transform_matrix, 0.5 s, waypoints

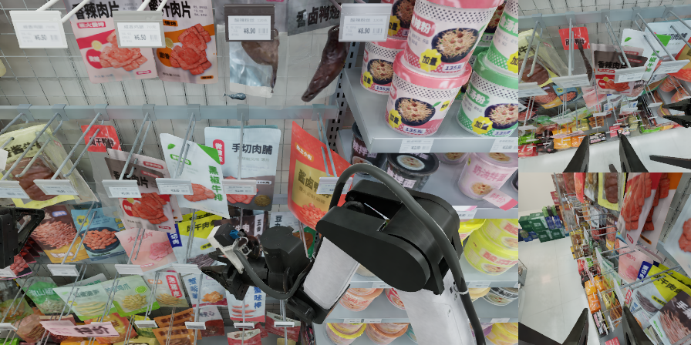R 276 112 1295, 36 89 -29, 93 -38 -1, 30. L 204 340 1537, 83 -15 -54, -17 -98 1, 25. Camera -104 13 1908, 73 0 -68, 0 -100 0
right matrix: 0.118 0.926 0.359 0.276 0.266 -0.378 0.887 0.112 0.957 -0.009 -0.291 1.295; gripper: 0.030
left matrix: 0.531 -0.173 0.830 0.204 -0.087 -0.985 -0.150 0.340 0.843 0.008 -0.538 1.537; gripper: 0.025

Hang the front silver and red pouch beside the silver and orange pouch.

done
